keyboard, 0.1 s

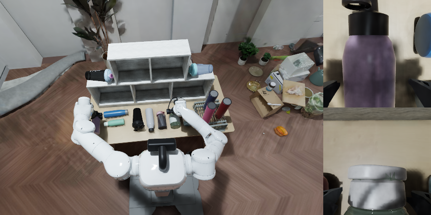R 101 1297 691, -13 92 37, 99 10 11, 79. L -533 1305 627, -1 100 5, 99 1 14, 79. Camera 1361, 0 87 50, 100 0 0

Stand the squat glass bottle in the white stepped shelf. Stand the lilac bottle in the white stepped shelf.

R> a2 f8 w2 L> f9
